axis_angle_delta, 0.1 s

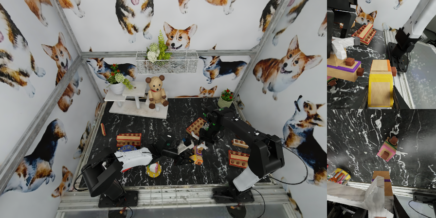R 236 -158 139, -20 34 -92, -27 -92 -28, 31. L 148 -82 156, -17 -92 -36, -94 3 35, 31. Camera -130 71 884, 65 -2 -76, -3 -100 0

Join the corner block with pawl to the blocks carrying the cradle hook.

right position: -0.7 0.8 1.5; rotation: 0.71 -0.69 0.14 4.0; gripper: 0.0
left position: -1.4 0.4 -0.8; rotation: -0.20 -0.68 -0.71 6.2; gripper: 0.0
